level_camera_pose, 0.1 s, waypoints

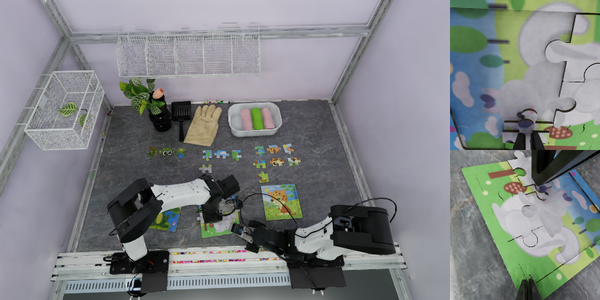R 50 951 244, -68 60 41, 33 -24 91, 0. L -52 946 301, -2 100 -1, 18 -1 -98, 5. Camera 970, 0 85 53, 100 0 0
R512738311432560541533476591000 L487737325498600499518499402005

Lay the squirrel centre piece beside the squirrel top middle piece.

R513738311433562540533476591000 L487735325498600499519499402005
